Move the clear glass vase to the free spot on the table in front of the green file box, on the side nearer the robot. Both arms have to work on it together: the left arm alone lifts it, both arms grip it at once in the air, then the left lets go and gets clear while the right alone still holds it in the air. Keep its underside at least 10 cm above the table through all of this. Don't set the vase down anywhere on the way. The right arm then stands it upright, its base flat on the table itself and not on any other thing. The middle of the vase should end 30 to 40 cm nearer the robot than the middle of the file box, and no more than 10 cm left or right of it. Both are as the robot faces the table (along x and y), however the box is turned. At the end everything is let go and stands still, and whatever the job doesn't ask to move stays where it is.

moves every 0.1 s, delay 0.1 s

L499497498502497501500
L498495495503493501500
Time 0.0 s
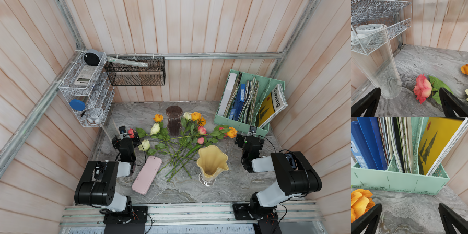C551 R602702380539532586592487463093 L421694378463524590593505537093

L496491492506488502500
L493487489508484503500
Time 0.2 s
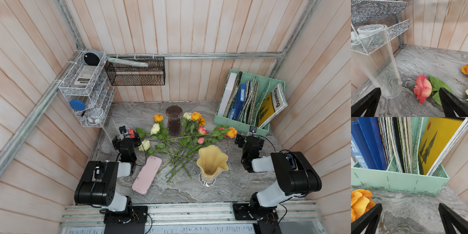C551 R602702380539532586592487463093 L422694378461523589592506538093

L487484487511479503500
L483482485512476503500
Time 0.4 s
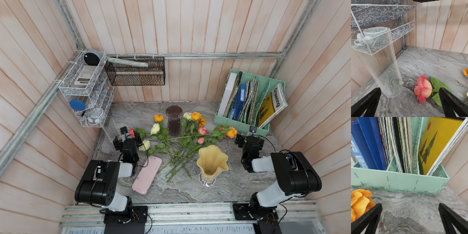C551 R602702380539532586592487463093 L422692377456520588590507544093

L480482485513475503500
L479481485513476503500
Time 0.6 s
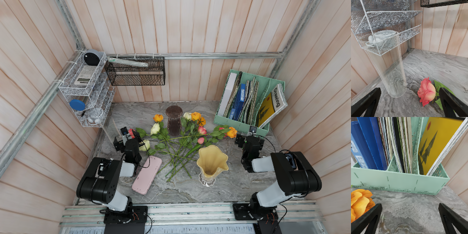C551 R602702380539532586592487463093 L421691375447515584585507552093

L481483488512479502500
L484483490511482502500
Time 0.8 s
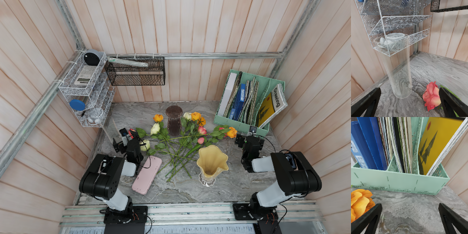C551 R602702380539532586592487463093 L418690374438510578579506561093

L488485494509487501500
L492486497507491501500
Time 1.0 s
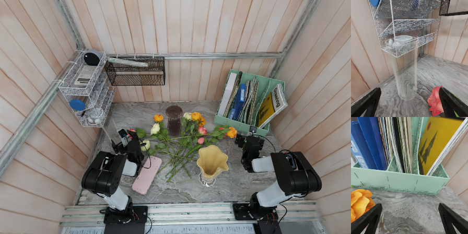C551 R602702380539532586592487463093 L416689372432507573574504567093

L496488499505495500500
L498492500504497500500
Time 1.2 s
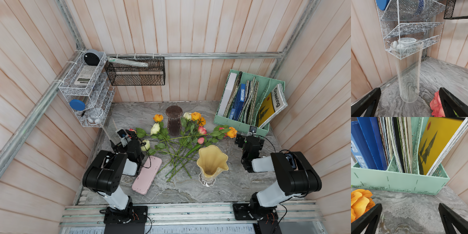C551 R602702380539532586592487463093 L415688371430505571571503570093

L499494501503498500500
L500494501502498500500
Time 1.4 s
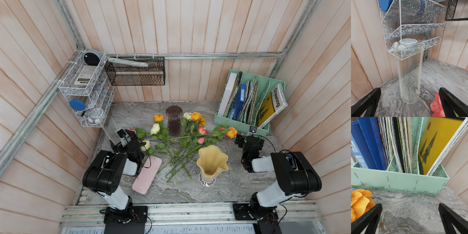C551 R602702380539532586592487463093 L415687371429504570570502571093

L500496502
L500498501
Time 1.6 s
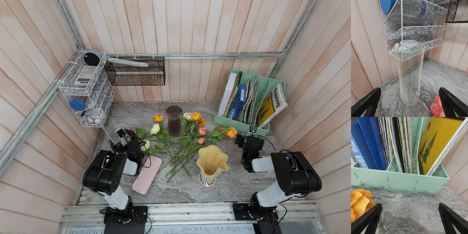C551 R602702380539532586592487463093 L414686371428503570570501572093

hold
hold
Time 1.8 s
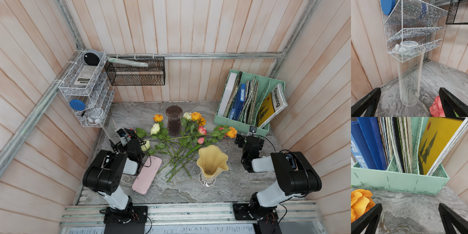C551 R602702380539532586592487463093 L414685371428503569569500572093

hold
L492510509
L483518517
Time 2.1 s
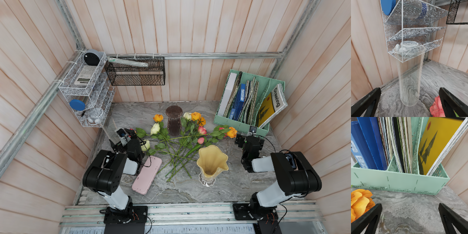C551 R602702380539532586592487463093 L414686372428503569569500572093

L483519519
L479512523
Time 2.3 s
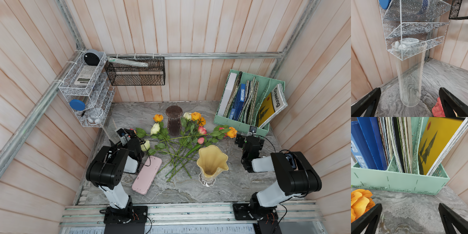C551 R602702380539532586592487463093 L412690374426504568568503573093

L481503525504504500500
L480502527505504500500
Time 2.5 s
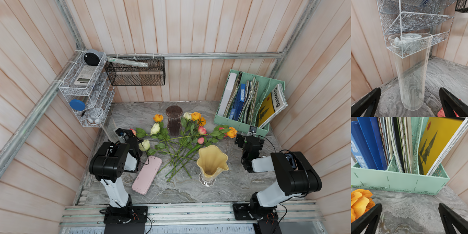C551 R602702380539532586592487463093 L408693376426505567567504574093

L486503521503504500500
L490501518502504500500
